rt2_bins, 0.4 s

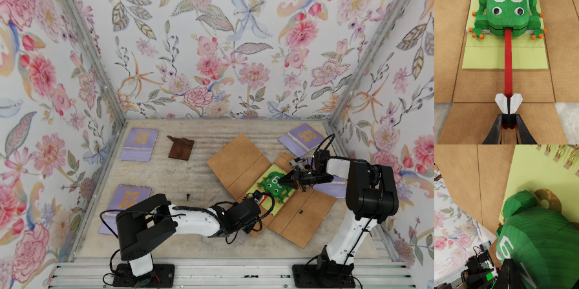R 343 -212 57, 16 83 -53, -21 -50 -84, 0. L 205 -69 52, 48 -49 -73, -69 -72 2, 13. Camera -136 65 878, 64 -1 -77, 0 -100 1

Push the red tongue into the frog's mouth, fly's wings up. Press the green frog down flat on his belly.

0 128 128 128 128 128 128 255 135 122 128 128 128 128 255
